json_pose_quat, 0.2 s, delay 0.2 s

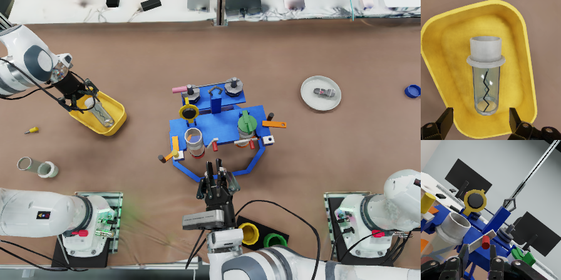R 128 32 313, 99 11 -5, 12 -79 60, 29. L 427 546 122, -18 -16 -97, 68 -73 0, 72. Camera -14 30 934, 33 2 -94, 0 -100 -2
{"right": {"position": [0.128, 0.032, 0.313], "rotation": [0.182, 0.672, 0.267, 0.666], "gripper": 0.029}, "left": {"position": [0.427, 0.546, 0.122], "rotation": [0.042, 0.924, 0.364, -0.112], "gripper": 0.072}}

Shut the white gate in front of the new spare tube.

{"right": {"position": [0.137, 0.022, 0.312], "rotation": [0.188, 0.675, 0.275, 0.658]}, "left": {"position": [0.426, 0.546, 0.122], "rotation": [0.042, 0.923, 0.364, -0.113]}}
